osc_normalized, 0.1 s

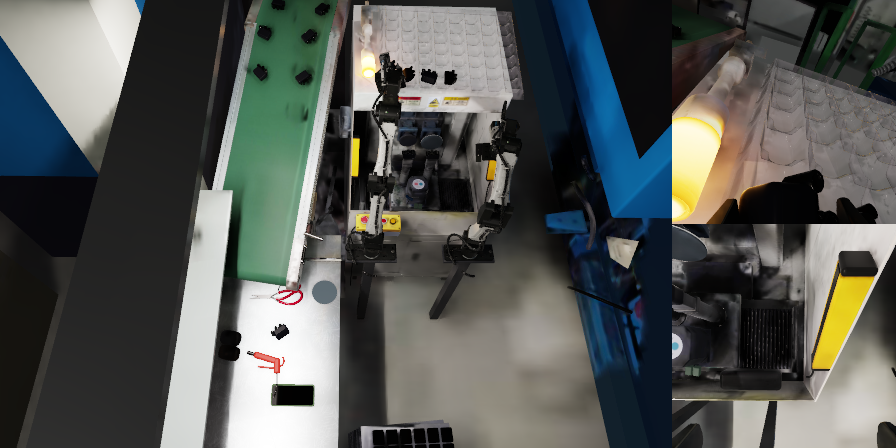R 279 -247 321, 48 -1 -88, 1 -100 2, 94. L 505 149 545, 99 -6 -13, -2 -94 33, 53. Camera -903 368 1954, 47 -1 -88, 0 -100 1

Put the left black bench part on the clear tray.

[0.000, 0.000, 0.000, 0.000, 0.000, 0.000, -1.00, 0.002, 0.000, -0.003, 0.000, 0.000, 0.000, 0.15]
